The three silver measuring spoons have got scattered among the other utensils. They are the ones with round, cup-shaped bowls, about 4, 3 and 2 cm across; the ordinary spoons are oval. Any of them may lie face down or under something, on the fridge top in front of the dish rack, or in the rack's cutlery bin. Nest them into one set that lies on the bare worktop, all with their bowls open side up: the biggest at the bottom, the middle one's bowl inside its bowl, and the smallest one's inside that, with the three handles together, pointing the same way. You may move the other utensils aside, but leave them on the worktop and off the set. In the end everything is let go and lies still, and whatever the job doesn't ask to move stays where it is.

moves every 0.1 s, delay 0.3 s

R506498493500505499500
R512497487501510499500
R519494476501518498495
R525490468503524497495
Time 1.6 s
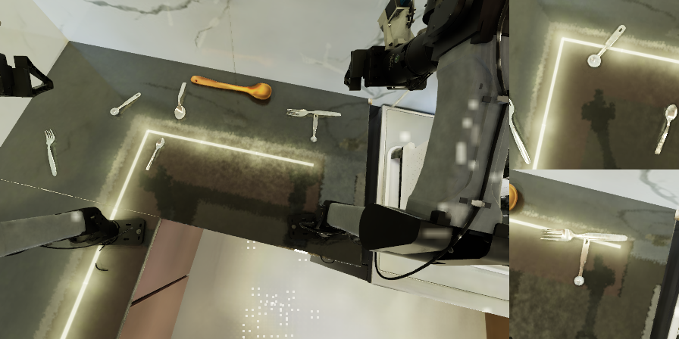C571 R560597337497589546600502503092 L384596332500588547600500499092

R527488464504527497494
R528490463504529497494
R528492463503529497494
R527494464503529496494
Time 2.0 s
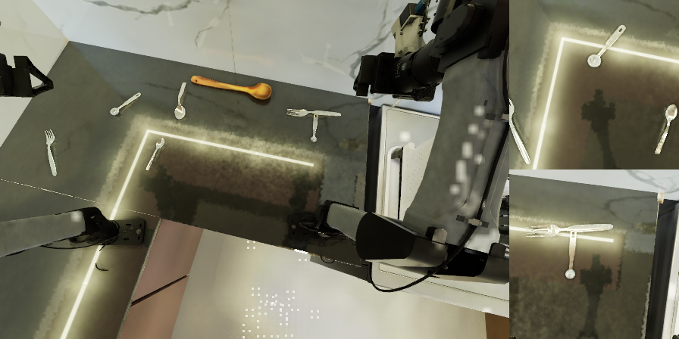C571 R565597331505589546599500488087 L384596332500588547600500499092

R526494464503530496494
R526494463503530496494
R526494463504530496494
R525494463504530495494
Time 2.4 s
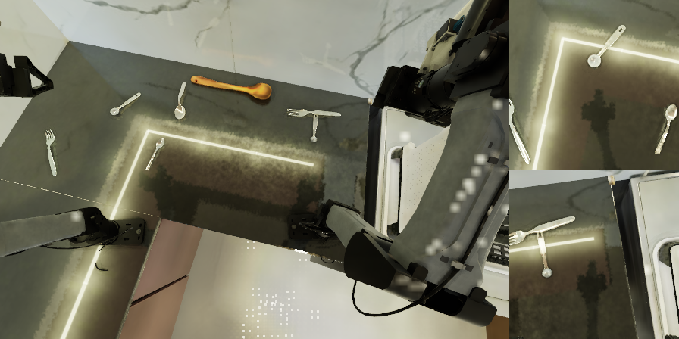C571 R573595320521587545592498461078 L384596332500588547600500499092

R523495463503530495494
R523495463503530495494
R522495463503530495494
R521495463503530495494
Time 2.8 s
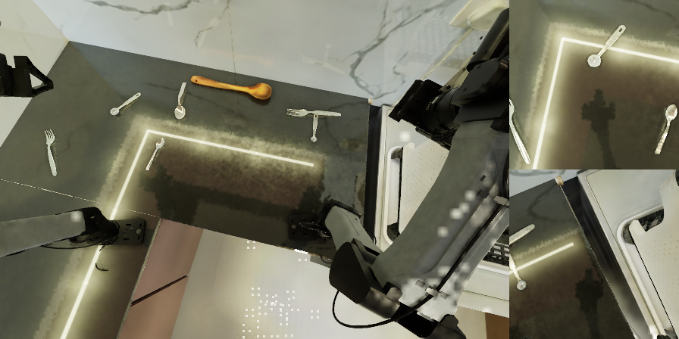C571 R580593309536585539577497436069 L384596332500588547600500499092

R520494464503529495494
R520494464503529494494
R518495465502529494494
R517495465502529494494
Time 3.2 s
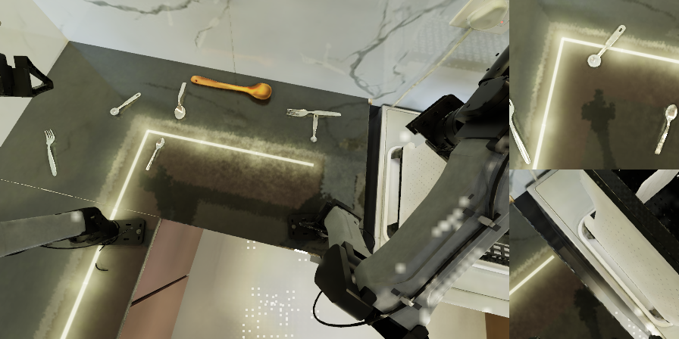C571 R587592298549582529555496417061 L384596332500588547600500499092

R517495465502530494494
R517494465503530494494
R515494466503528494494
R513495470502525494494
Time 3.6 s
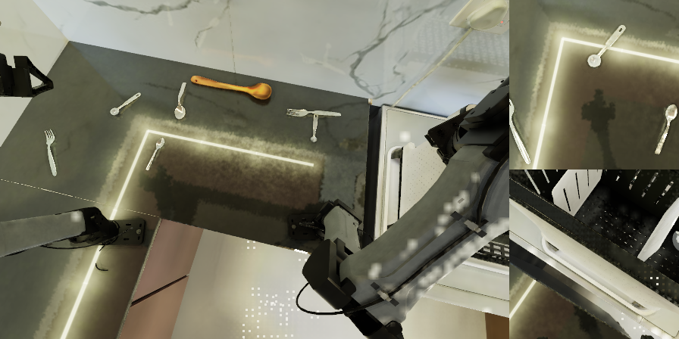C571 R592592289559579515530495405052 L384596332500588547600500499092

R510495476502521494494
R509494480502518494494
R508494482502516494495
R507494484501514495500
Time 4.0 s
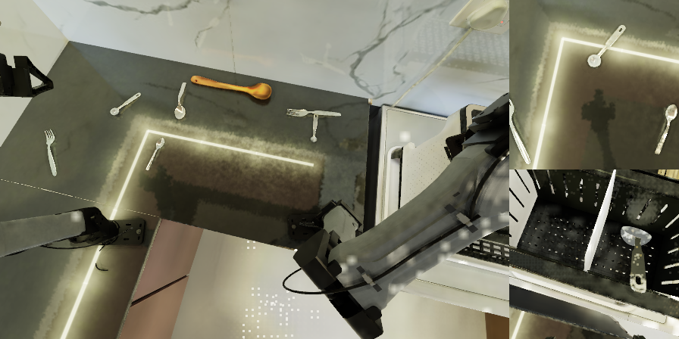C571 R597591280563577499504496400043 L384596332500588547600500499092

R507495485501513495500
R505495487501511496500
R505495487501510495500
R505495487501510496500
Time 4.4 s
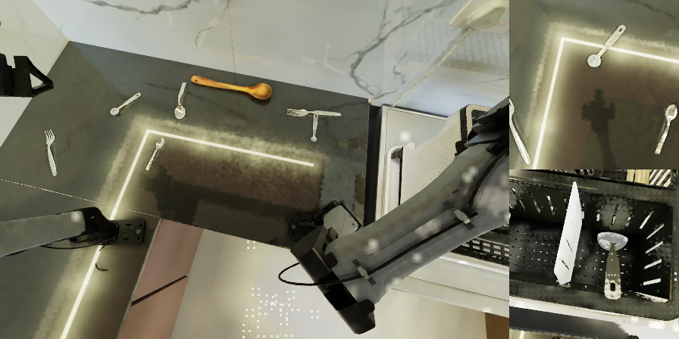C571 R598591276565575492490497400038 L384596332500588547600500499092

R504496488500509496500
R503496491500507496500
R502496494500505497500
R502496495500504497500
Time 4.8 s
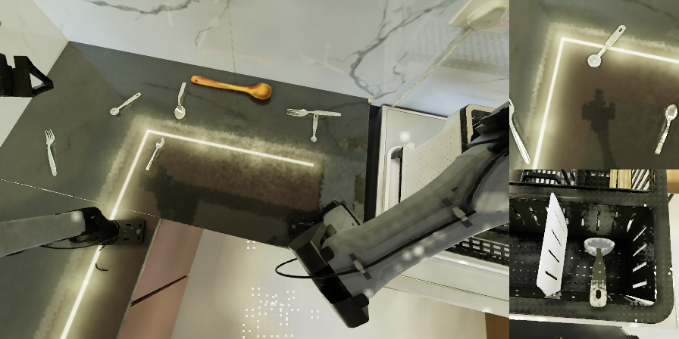C571 R600590273566574487483499402038 L384596332500588547600500499092

R502496495500504497500
R502496495500504497500
R502496495500503497500
R501496496500503497500
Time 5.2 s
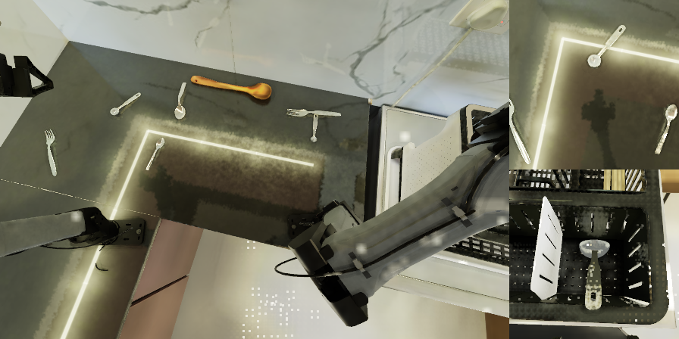C571 R600590272566574486480499402038 L384596332500588547600500499092

R501496496500503497500
R501496496500503498500
R501496496500503498500
R501496496500503498500
R501496496500503498500
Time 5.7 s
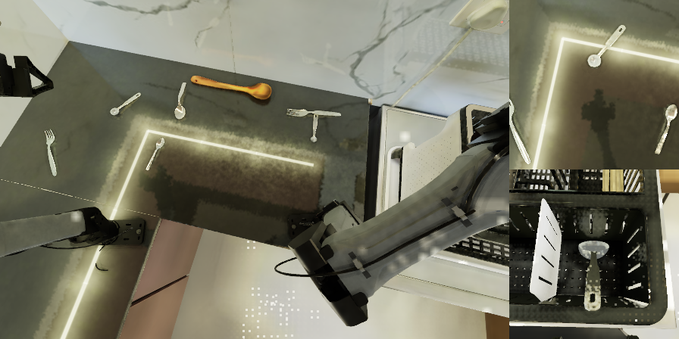C571 R600590272566574485479499402038 L384596332500588547600500499092

R501496496500502498500
R501496496500502498500
R501496496500502498500
R501496496500502498500
R501496497500502498500
R501496497
R501496498
R501496498
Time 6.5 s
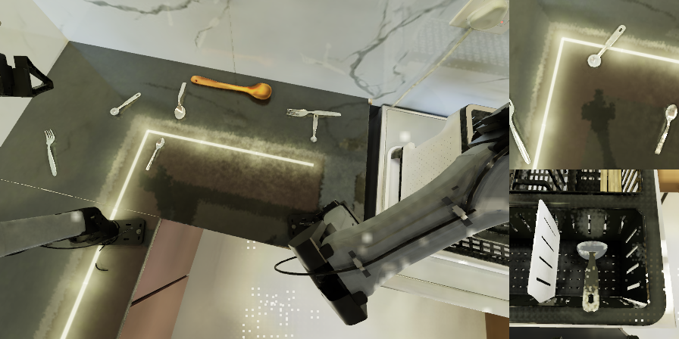C571 R600590272566574485478499402038 L384596332500588547600500499092

R501496498
R501496498
R501496498
R501496498
R500496498
R500497499
R500497499
R500497500
R500497500
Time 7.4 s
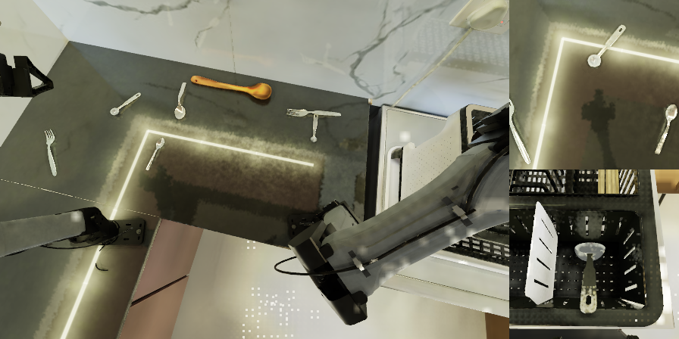C571 R600590271566573484478499403038 L384596332500588547600500499092

R500497500
R500497500
R503499500502500502500
R507502499503500506500
R514506501504499512500
R519510504506496516500
R521514507507493517495
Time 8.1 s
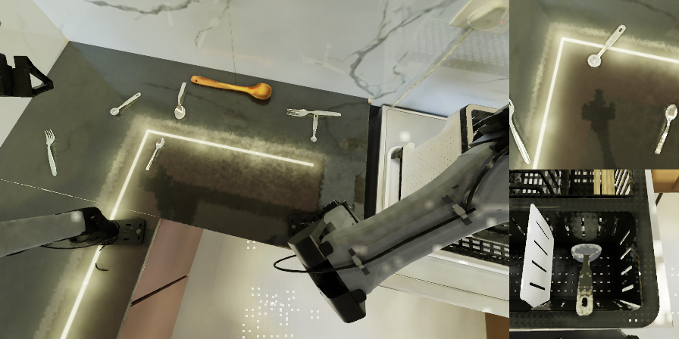C571 R601590270565574482475498403038 L384596332500588547600500499092

R520517509508492518495
R517519510508491516500
R514518509508492515500
R511519508508493514500
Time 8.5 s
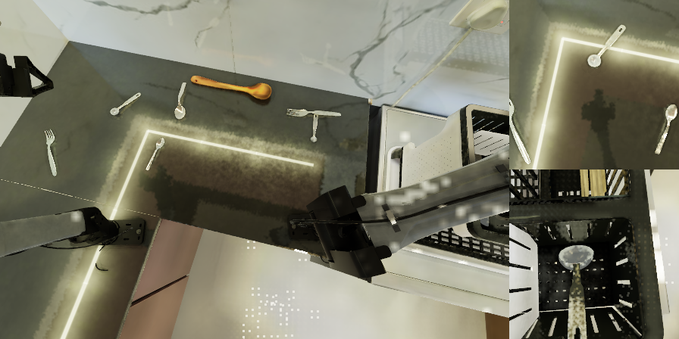C571 R608595268550584481470496405034 L384596332500588547600500499092

R509518508507494512500
R504512508506495508500
R501510507506495506500
R500510506505496506500
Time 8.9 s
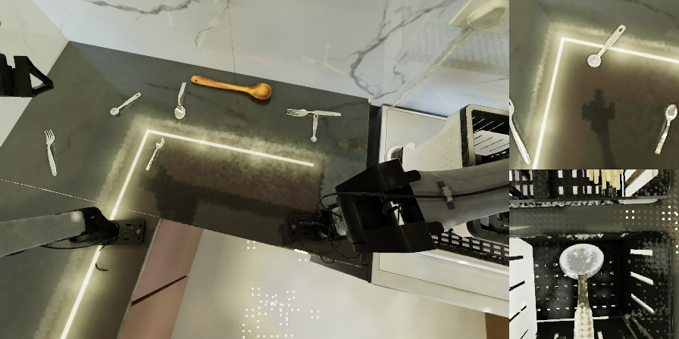C571 R614603268535593486473496404033 L384596332500588547600500499092

R500511505505496506500
R500512506504497507500
R498512505504497507500
R498513505504497507500
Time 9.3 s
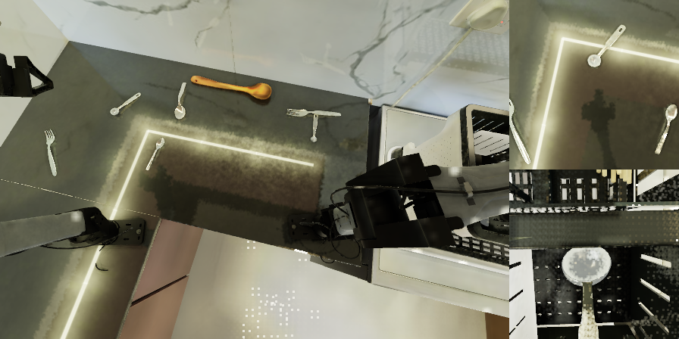C571 R615606268530595490475497403033 L384596332500588547600500499092

R497514504504497507500
R496515505504497508500
R496514505504497507500
R496510505504497506500
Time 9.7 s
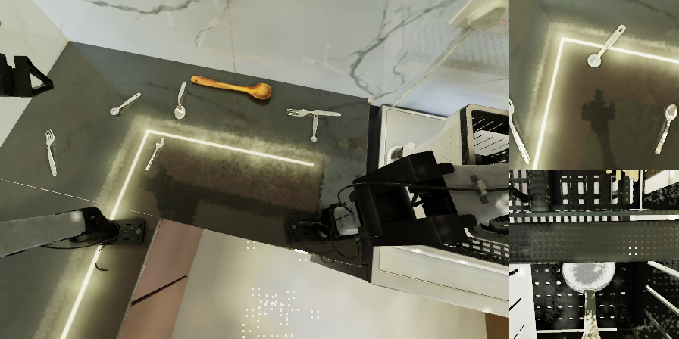C571 R616608268526596491475498403033 L384596332500588547600500499092

R496508505503497504500
R496506505503497504500
R496506505503498504500
R496506505503498503500
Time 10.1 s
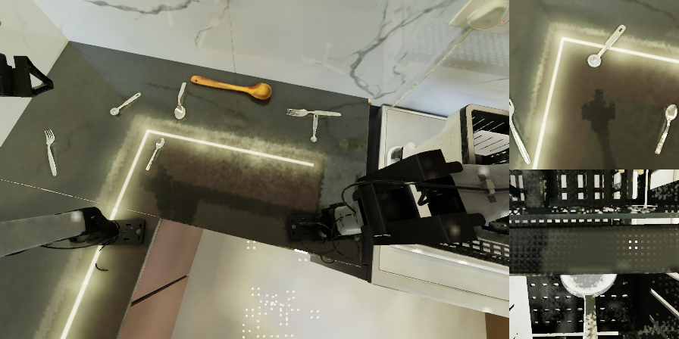C571 R616610268523597492475498403033 L384596332500588547600500499092

R496506505503498503500
R496506505503498503500
R496505505503498503500
R496505505503498503500
R497504504502498503500
R497504503502498503500
R497504503502498502500
R497504503502498502500
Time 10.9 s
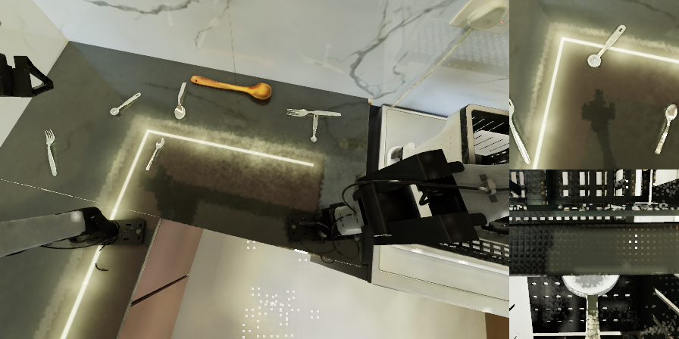C571 R616611268522597493475498403033 L384596332500588547600500499092

R497504503502498502500
R497503503502498502500
R497502503502498502500
R498502502
R498502501
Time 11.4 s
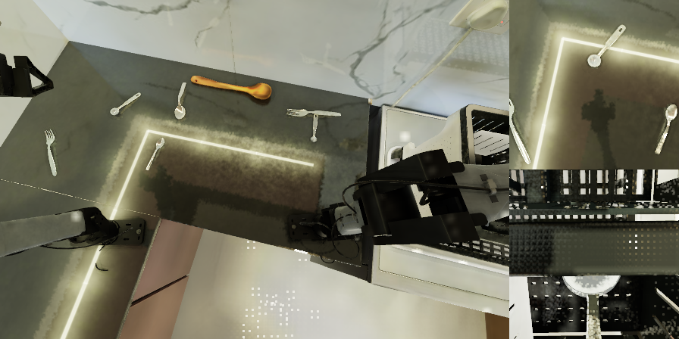C571 R616611269521598493476499403033 L384596332500588547600500499092

R498502501
R498502501
R498502502
R498502502
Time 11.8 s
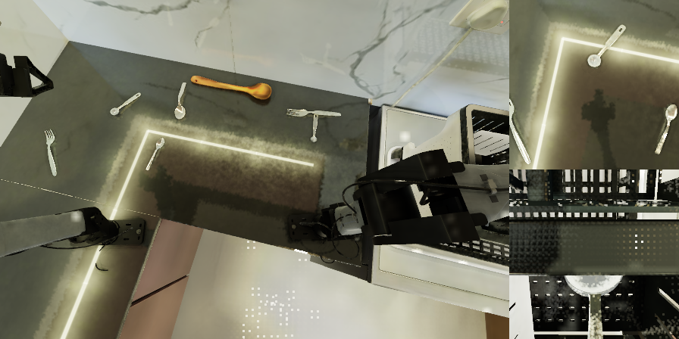C571 R616611269521598494477499403033 L384596332500588547600500499092

R498501501
R498501501
R498501501
R498501501
R498502501
R498504501
R499503501500500501495
R500501500500500500495
R500500501500500499493
R500500501500500499493
R500499501500500499493
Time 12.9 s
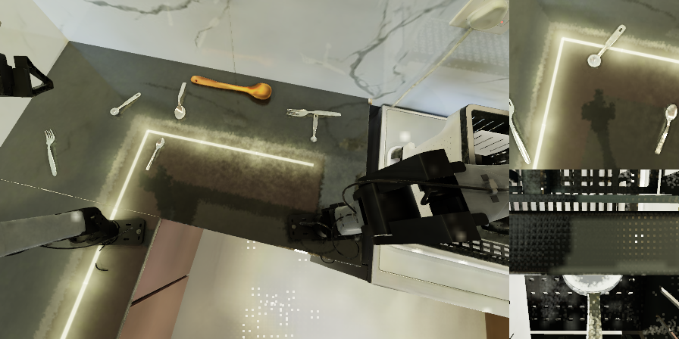C571 R615612269519598494477499403030 L384596332500588547600500499092

R501498501500500499493
R501498501500500499493
R501498501501500499493
R501498501501500499494
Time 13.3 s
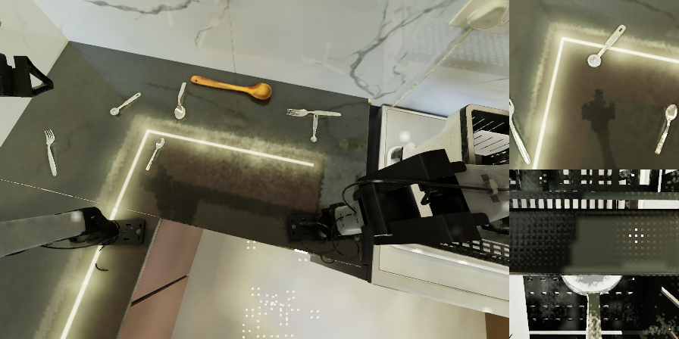C571 R615613269519598494477499403020 L384596332500588547600500499092

R501498501501500499495
R501498501500500499495
R501498501500500499495
R501498501500500499495
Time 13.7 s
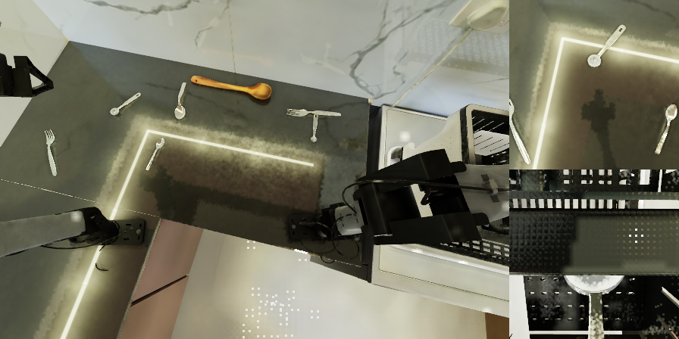C571 R615613269519598494477499403012 L384596332500588547600500499092

R501498501500500499506
R501498501
R501498501
R501498501
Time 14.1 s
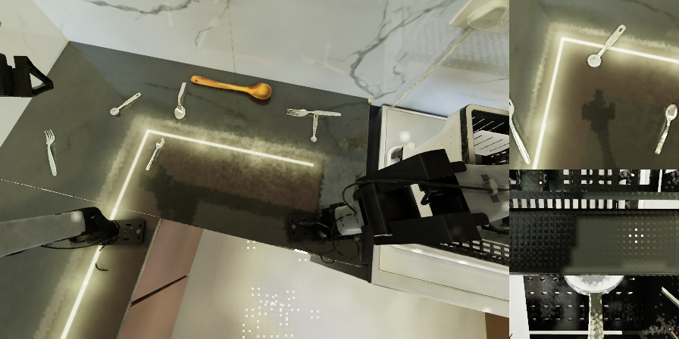C571 R615613269519598494477499403011 L384596332500588547600500499092

R501498501
R501498501
R501498501
R501498501
R501498501
R501498501
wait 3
R497489501499500494500 L501507509496503501500
R493479502498500489500 L502515519493507502500
R490469502497500484500 L503523528490510503495
R489463501495501481500 L503524531489512504495
R491466498495502482500 L503519529491512505493
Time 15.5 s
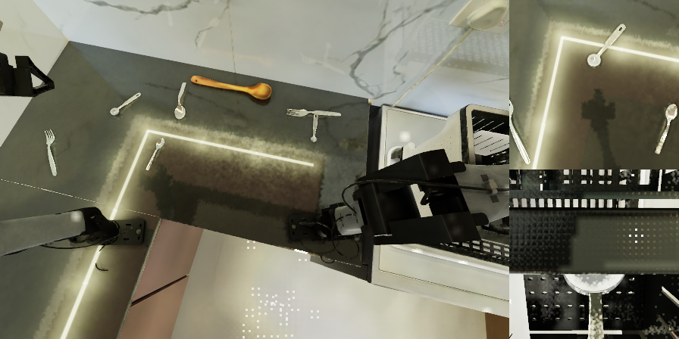C571 R614612269520598495477499403011 L384598334501589545600500498092

R490467497495502482500 L503519528492513505493
R488467497495502482500 L504522527491514505493
R488466498495501482500 L504522526491514505493
R483468497496499482500 L504525527491514505493
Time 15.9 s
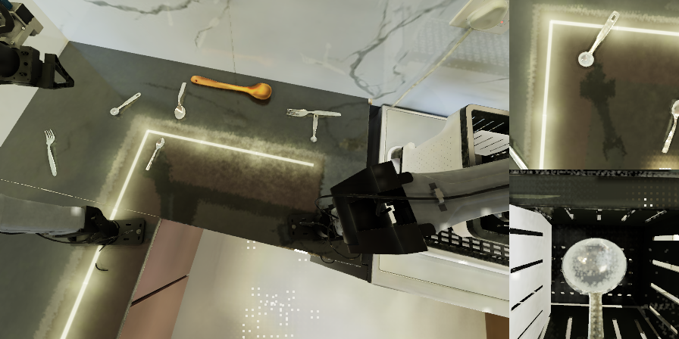C571 R610602271536593493480501402011 L386608344504595531599500488084

R478472496497497483500 L504526527491515506493
R476475496498496484500 L504526526492514505493
R476483498499494487500 L504529525491515505493
R477492500500492489500 L504530525491515505493
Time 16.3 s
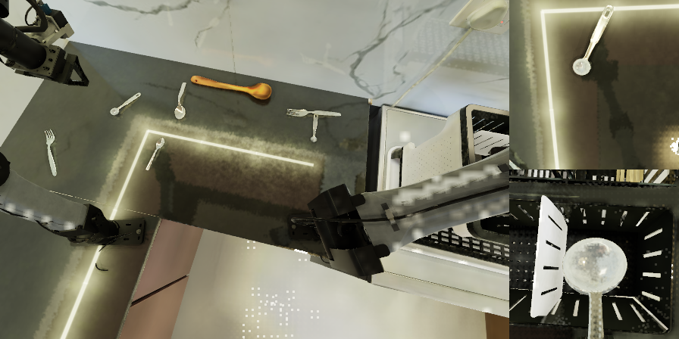C571 R605593273553585493484502401011 L387617352504598519597501475073

R478498501500491491500 L504530524492515505493
R482505505499489493500 L504532523492515505493
R486508508499488494500 L504533522492516506493
R490511510499488495500 L504532522492516505493
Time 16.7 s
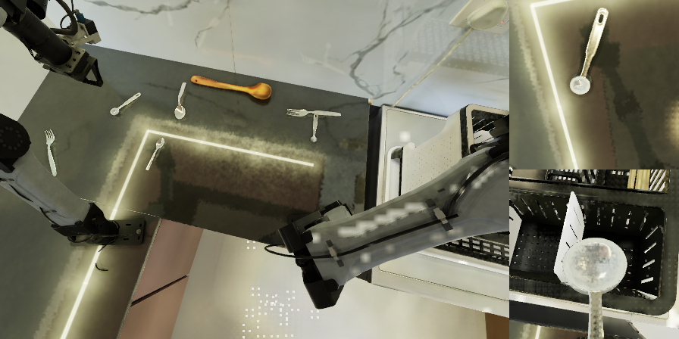C571 R596586274566575502495507400011 L389628361503600508592501461062

R490515515499485496500 L505534520491516505493
R490517520500483497500 L504535520492516505493
R494516515499487498500 L503525515495513505493
R493518518499486499500 L501521510497510504493
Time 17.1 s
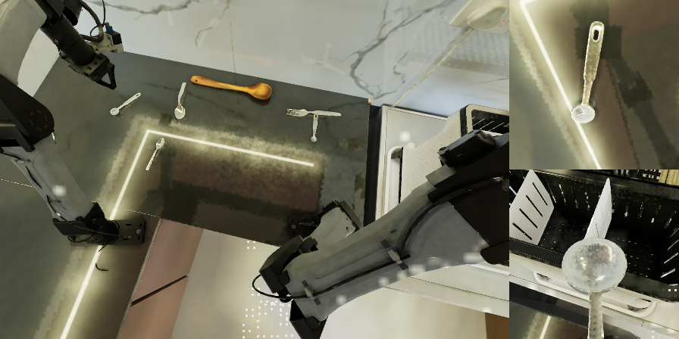C571 R590586278571569516511511401011 L391640368499600497586499448052

R491522525499483500500 L500517507498508503493
R487526531499480501500 L499511506499506502493
R488525528499482502500 L500508505500504501493
R492521520499488501500 L500504505501503501495
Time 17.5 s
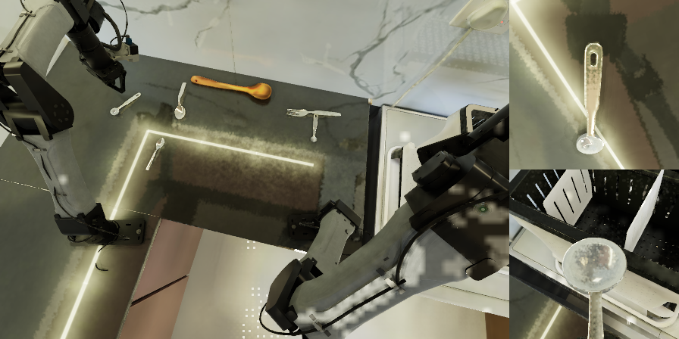C571 R587590285568567531531512406011 L393649371495599490579498439041

R493518517499490501500 L501502505
R492517516499490501500 L501501504
R492516514499492502500 L501501504
R493514512499493501500 L501501504
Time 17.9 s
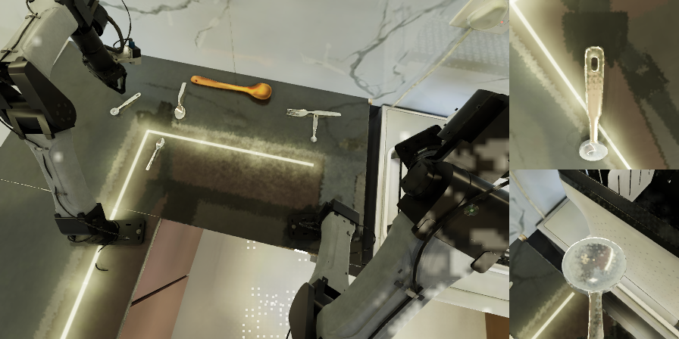C571 R583596294560567544549513414011 L392651372494599489578497437033

R494512510499494501500 L501501504
R495512508499496501500 L501501504
R496511507499496501500 L500502503
R496511507499497501500 L500502502
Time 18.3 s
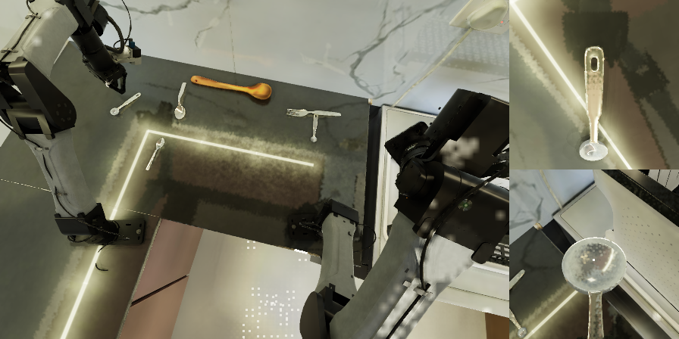C571 R580599299554568550558513419011 L392651372494599489578498437032

R496511507499497501500 L499501501
R497511506499497501500 L500501501
R499509503
R499508502
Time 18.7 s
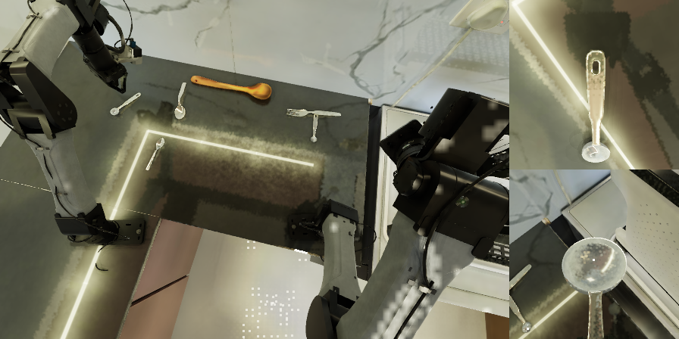C571 R579601301551568552562513422011 L393651372493599490577498436032

R500507501
R500507501
R500507501
R500507500
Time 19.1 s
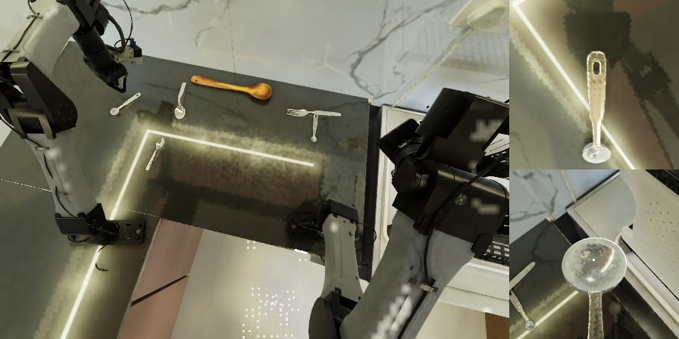C571 R578601302550568553563514424011 L393651373493599490577499436032

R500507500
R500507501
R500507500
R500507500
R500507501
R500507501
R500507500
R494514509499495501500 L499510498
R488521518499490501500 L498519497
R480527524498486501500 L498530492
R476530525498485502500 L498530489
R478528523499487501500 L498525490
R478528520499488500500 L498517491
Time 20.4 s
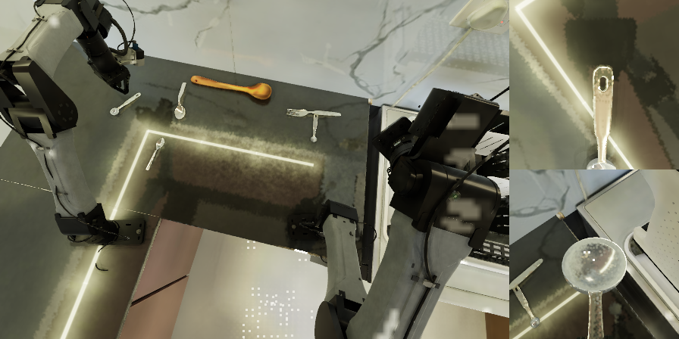C571 R576604306545568558569514429011 L393657374493599491576499436032

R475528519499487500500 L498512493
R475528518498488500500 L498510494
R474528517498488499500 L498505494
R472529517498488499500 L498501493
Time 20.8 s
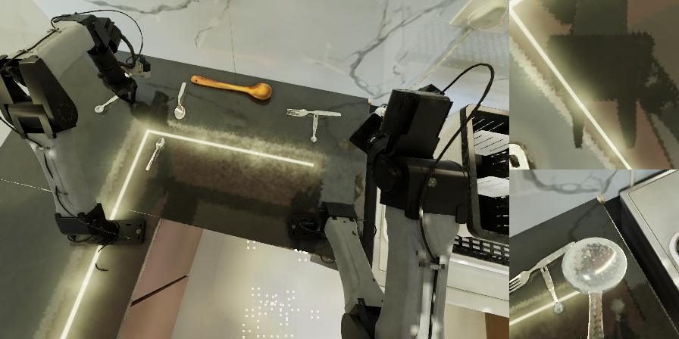C571 R566611315532568566582516444011 L393667373493599490576499435032

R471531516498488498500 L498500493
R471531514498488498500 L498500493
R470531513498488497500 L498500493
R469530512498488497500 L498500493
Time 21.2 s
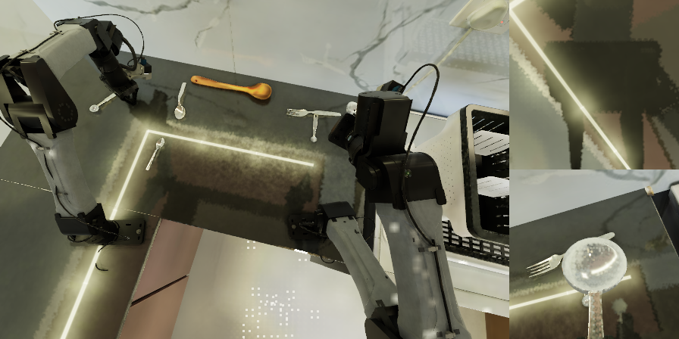C571 R555618322518568571590517461011 L393668373493599490576499435032

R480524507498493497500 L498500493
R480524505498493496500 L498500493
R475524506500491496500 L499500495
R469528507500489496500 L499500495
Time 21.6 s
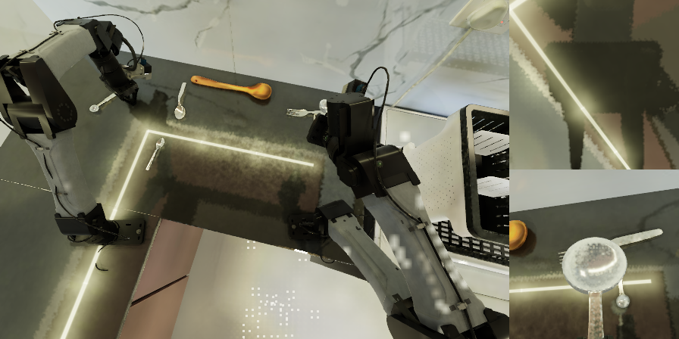C571 R543624328506567574596517477011 L393668372493599491576499435032

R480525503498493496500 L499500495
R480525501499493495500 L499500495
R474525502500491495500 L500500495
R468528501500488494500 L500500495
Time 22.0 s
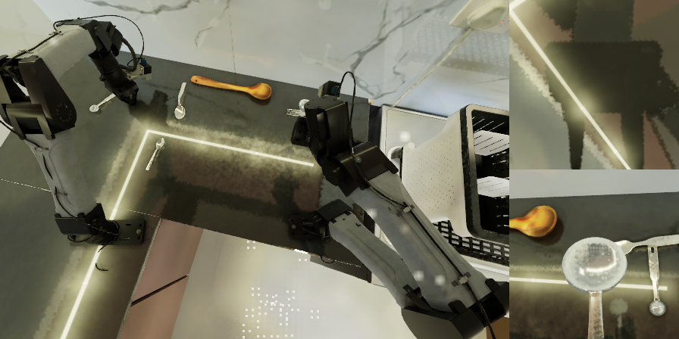C571 R533629331496566575598517490011 L393668372493599491576499435032

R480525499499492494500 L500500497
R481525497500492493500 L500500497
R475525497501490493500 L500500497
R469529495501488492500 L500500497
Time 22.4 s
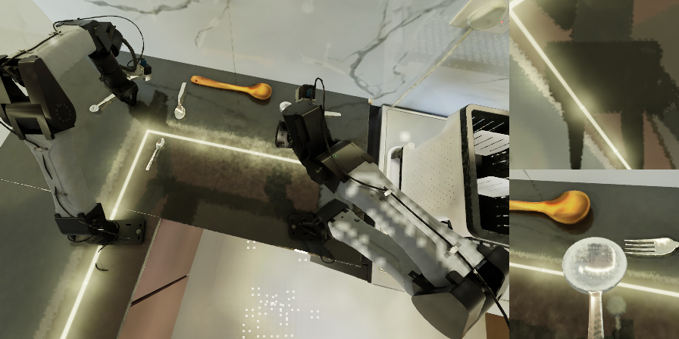C571 R522635333488566574599516502011 L393668372493599491576499435032

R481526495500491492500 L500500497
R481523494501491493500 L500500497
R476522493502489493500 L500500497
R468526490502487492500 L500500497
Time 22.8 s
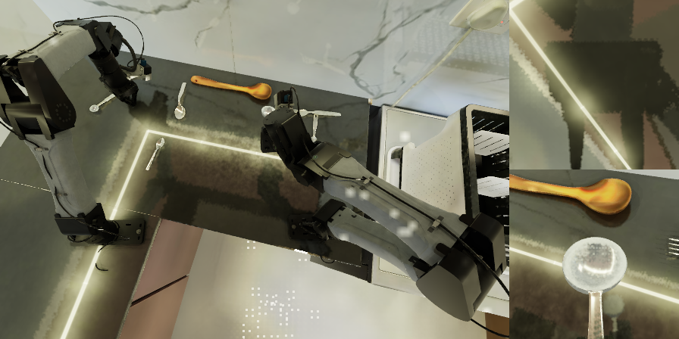C571 R511640333479564574598514515011 L393668372493599491576499435032

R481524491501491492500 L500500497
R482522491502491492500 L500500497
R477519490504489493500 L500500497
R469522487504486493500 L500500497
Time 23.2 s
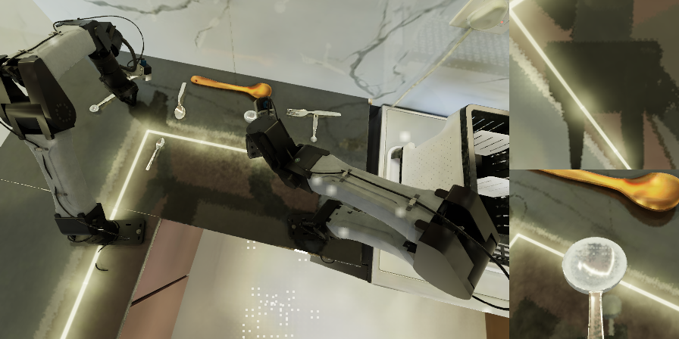C571 R500644331471563572595512528011 L393668372493599491576499435032

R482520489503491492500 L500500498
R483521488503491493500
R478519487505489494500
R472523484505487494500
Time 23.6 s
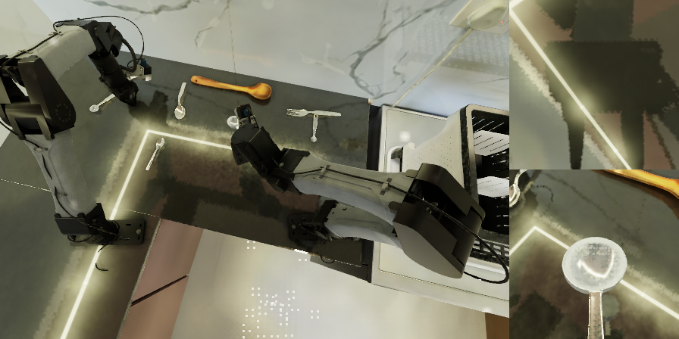C571 R489647329462561570591509541011 L393668372493599491576499435032

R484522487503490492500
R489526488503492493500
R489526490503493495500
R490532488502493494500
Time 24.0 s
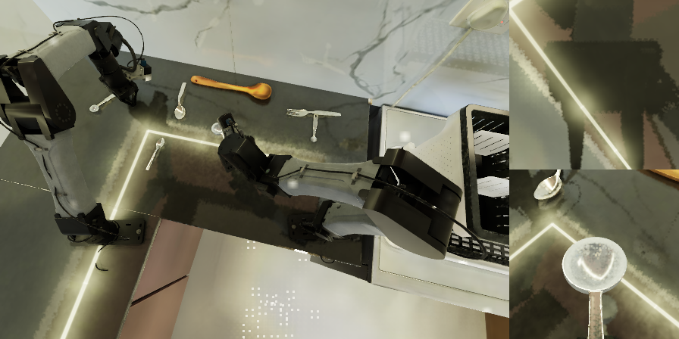C571 R478651325454559567585506552011 L393668372493599490576499435032

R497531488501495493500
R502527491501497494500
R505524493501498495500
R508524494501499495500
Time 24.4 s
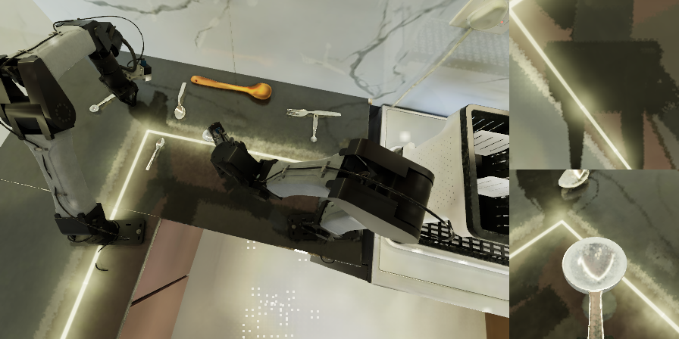C571 R472656324450557565581504559011 L393668372493599490576499435032

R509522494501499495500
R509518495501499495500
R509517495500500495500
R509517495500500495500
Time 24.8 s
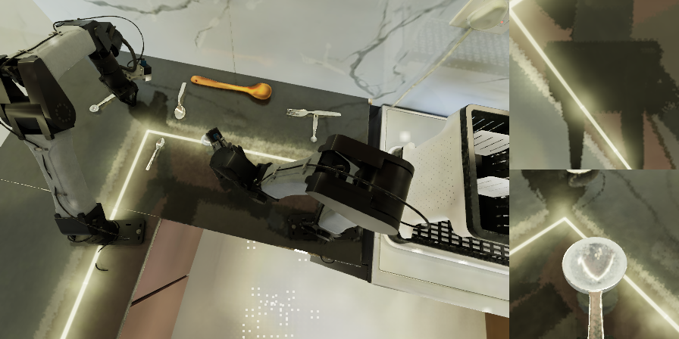C571 R471661323449556564580503560011 L393668372493599490576499435032

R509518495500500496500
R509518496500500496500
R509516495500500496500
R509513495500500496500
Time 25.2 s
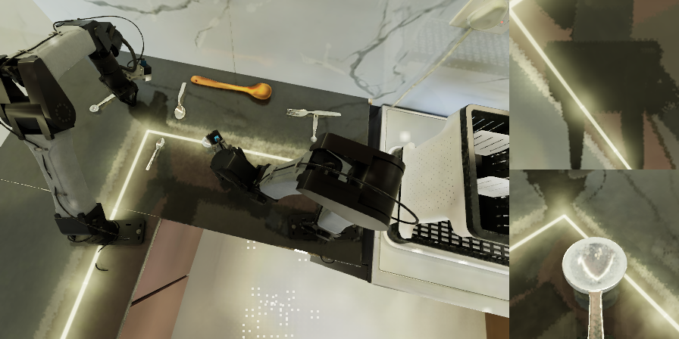C571 R471663322449557564579503561011 L393668372493599490576499435032

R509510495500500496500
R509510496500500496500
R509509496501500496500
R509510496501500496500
